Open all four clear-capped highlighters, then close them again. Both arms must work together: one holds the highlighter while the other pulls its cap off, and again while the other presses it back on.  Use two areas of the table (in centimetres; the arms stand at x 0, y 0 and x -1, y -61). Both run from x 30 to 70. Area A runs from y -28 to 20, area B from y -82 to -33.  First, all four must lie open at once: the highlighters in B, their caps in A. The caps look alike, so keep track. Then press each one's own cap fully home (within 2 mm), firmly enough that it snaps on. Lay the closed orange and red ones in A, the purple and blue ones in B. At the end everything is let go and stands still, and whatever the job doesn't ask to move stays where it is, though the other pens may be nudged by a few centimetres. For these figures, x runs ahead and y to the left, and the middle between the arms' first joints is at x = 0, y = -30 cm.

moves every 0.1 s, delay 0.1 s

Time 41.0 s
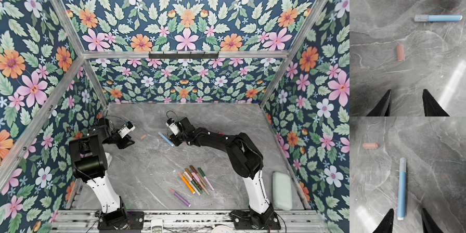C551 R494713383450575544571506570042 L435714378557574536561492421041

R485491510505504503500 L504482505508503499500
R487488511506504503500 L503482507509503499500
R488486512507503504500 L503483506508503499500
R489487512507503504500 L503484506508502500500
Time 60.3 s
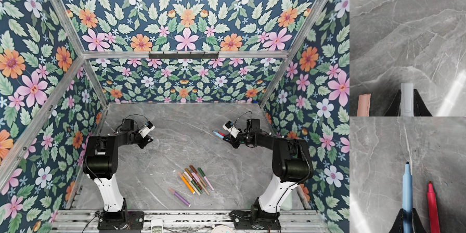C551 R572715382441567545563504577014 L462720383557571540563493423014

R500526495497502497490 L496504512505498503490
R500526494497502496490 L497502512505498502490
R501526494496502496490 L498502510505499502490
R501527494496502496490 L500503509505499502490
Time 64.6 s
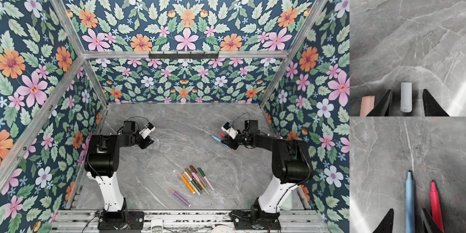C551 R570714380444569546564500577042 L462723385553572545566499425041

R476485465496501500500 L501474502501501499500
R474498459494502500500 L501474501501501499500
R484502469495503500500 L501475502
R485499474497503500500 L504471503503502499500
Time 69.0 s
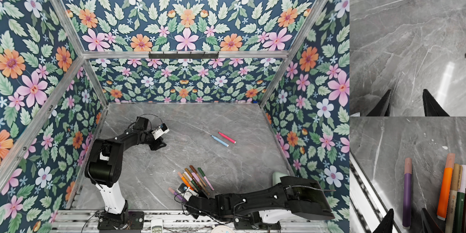C551 R510716298446575538560502580042 L483712373566571525545490411041

R496497506504504504500 L501502499
R497495507503504504500
R497494506503503504500
R497494506503503504500 L501501498
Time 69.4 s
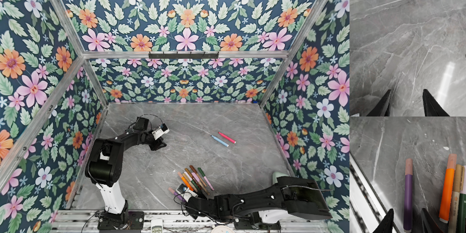C551 R509717298446575539560502580042 L483712373566571525545490411041

R498495506503503504500 L501501498
R498495506503503504500
R498495506503503503500
R498495506503503503500
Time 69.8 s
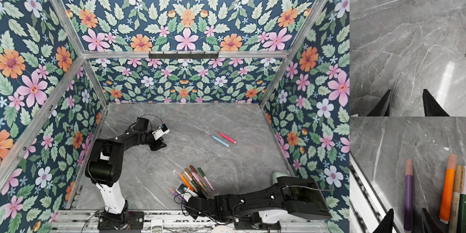C551 R509717298446574539560502580042 L483712373566571525545490411041

R498495506503503503500
R498495506503503503500
R498495506503503503500
R498495506503503503500
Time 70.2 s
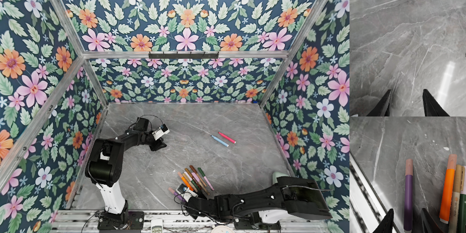C551 R509717298446574539560502580042 L483713372566571525544491411041

R498495505503503503500
R499497504502502502500
R500498502
hold
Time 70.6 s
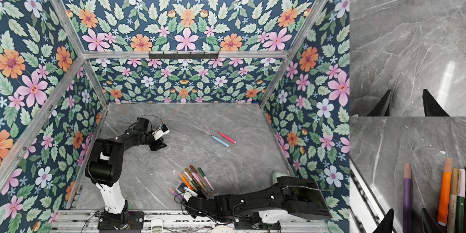C551 R508716300445572542562501579042 L483713372566571525544491411041

hold
R500505500501501501493
R499510500501500501493
R498514500
R497513500
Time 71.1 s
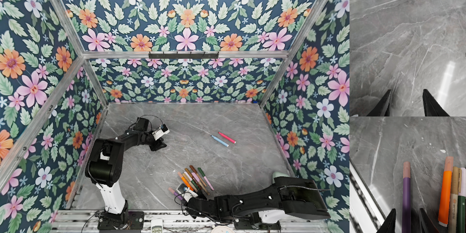C551 R509718300445572542562501579036 L483713372566571525544491411041

R496509500
R496507500
R496505500
R497505500
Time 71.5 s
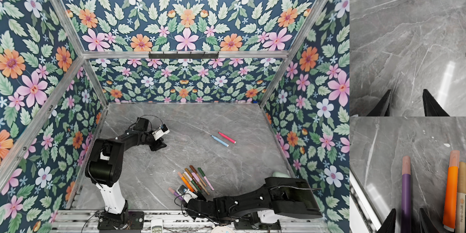C551 R509723300445572542562501579036 L483713372566571525544491411041

R497506500
R497507500501500501500
R498505500
R498501500
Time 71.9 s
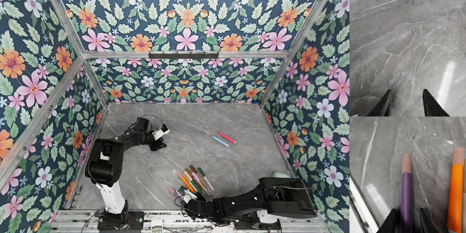C551 R509725300445572543562501579036 L483713372566571525544491411041

R498498500
R499498500
hold
hold
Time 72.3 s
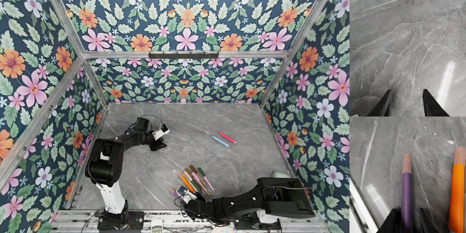C551 R508725300445572543562501578036 L483713372566571525544491411041

R499499500501500500465 L500499500501500500515
R499499500501500500465 L500500500500500500515
R499499500501500500487 L500499500500500500508
R499499500500500500487
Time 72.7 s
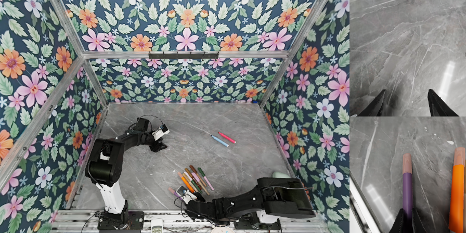C551 R508725300445571543562500579014 L483713372566571525544491411055

R499500500500500500487
hold
R498485500500500502490
R496470500500500505490
R495469500500500505490
R496461503501499503490
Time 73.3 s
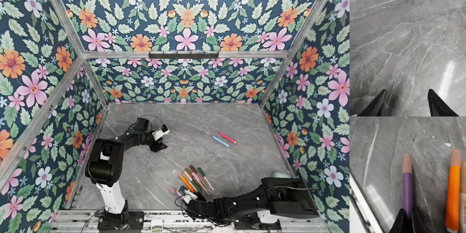C551 R508722300444570543562501578014 L483713372566571525544491411056

R499460505 L501498500
R505461516502495497490 L501497500500501500500
R510466526503491496490 L502496499
R515480534504486493490 L502495498500503499500
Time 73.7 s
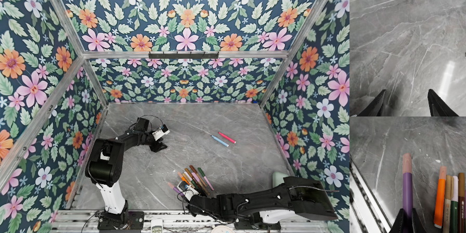C551 R508710303441567545562502578014 L484713372566571524544490411056

R515490533504481491490 L503493498500504499500
R507493518503482493490 L503493499500503499500
R504491516503479496490 L505490499500504498500
R502487518504478499490 L506489498499505497500
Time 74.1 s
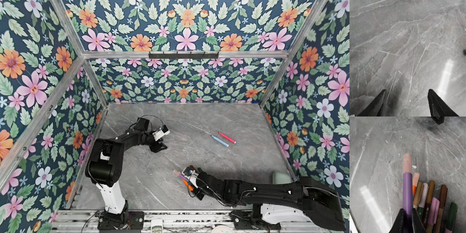C551 R515708316444571543557495582014 L484713371566572522542490410056

R501485518503482501490 L506490498499505497500
R500482521504480502490 L507489496499506496500
R498479522505478502490 L508490493498507496500
R496479520505481503490 L507491494497506497500
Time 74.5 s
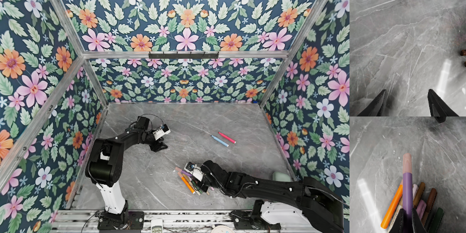C551 R520708324442572538547492588014 L485711370568571520539488408056

R497481522505480503490 L509489493497508496500
R499485522504477502490 L510488491496509496500
R499486519503481502490 L509492491496508496500
R499483521504480503490 L510492488494509496500
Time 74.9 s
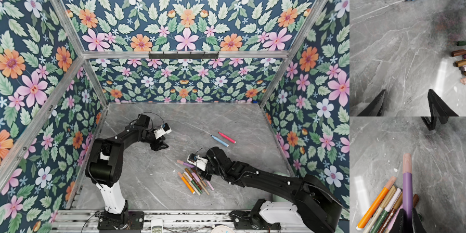C551 R523705335438570535538488592014 L487707369570570515533487406056

R499482521505477503490 L511492485492511496500
R499485518503481503490 L510494487493509496500
R501485522504480503490 L512493485492511496500
R501486521504478504490 L514494480490513496500
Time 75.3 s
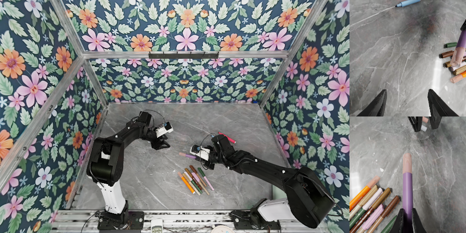C551 R526703345435569530527484595014 L490703367573568507525484404056

R499487516503481504490 L513495484491511496500
R500491519503481503490 L519498479490513497500
R497495516503479503490 L524502474489515498500
R495496513502482503490 L521503478490512498500
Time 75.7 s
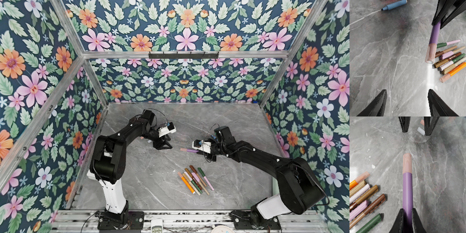C551 R528702354432569525515480597014 L494701363574567496513479403056

R494501504501487503490 L519510481492509499500
R490502493500489502490 L514514485493505500500
R487504492500491502490 L514517489495503501500
R487504493500492503490 L514519490495502501500
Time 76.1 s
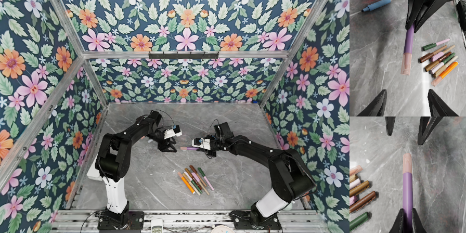C551 R528705358431569521506477597014 L501702359573567486504476403056

R488502496500494503490 L511519492496501502500
R491502497500495503490 L507519494495500502500
R491502495499495502490 L504520495495499503500
R492503495499496502490 L503520495495499503500
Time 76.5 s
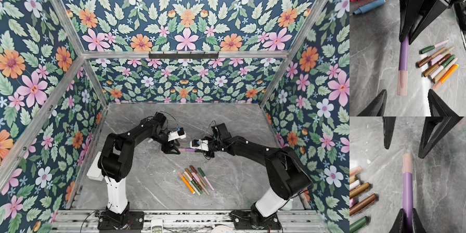C551 R526706358430569519503476597014 L505704357573567484500476403056

R492504495499496501490 L503521495496499504500
R493504495499497501490 L503521495496500504500
R495504495499497501490 L502519496496499504500
R497503495499497501490 L499517496496499503500
